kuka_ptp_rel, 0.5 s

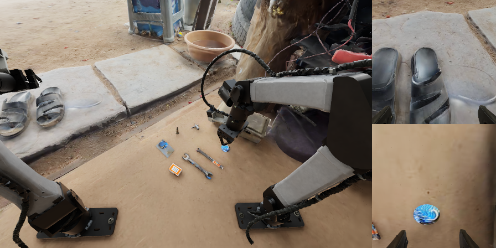R joints 19 92 58 -55 1 -24, 257 -198 47, 3 -1 -100, 67 -74 3, 55. L joints 41 103 78 -14 21 11, 423 565 173, 78 20 -59, 30 -95 8, 93. Camera -93 8 541, 65 -7 -75, -4 -100 5

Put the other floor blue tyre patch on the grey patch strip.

R: PTP_REL {A1 0.14, A2 1.29, A3 -2.90, A4 3.76, A5 -0.14, A6 0.13}
R: GRIP(58.0)
